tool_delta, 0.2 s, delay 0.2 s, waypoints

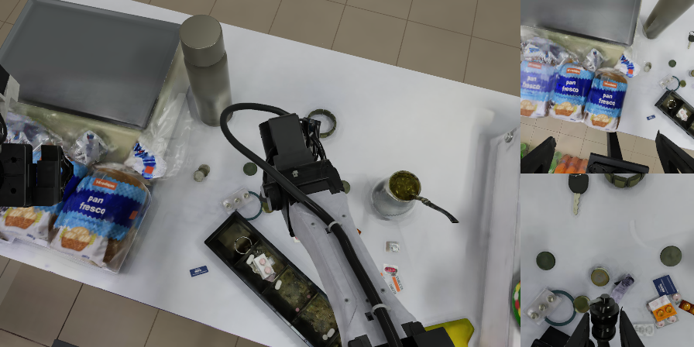R 58 705 251, 6 94 35, 97 3 -25, 25. L -282 473 193, 4 90 43, 100 -2 -5, 92. Camera 782, 0 93 37, 100 0 0

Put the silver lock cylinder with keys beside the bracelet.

R555538498503506498493 L499500499500500500500
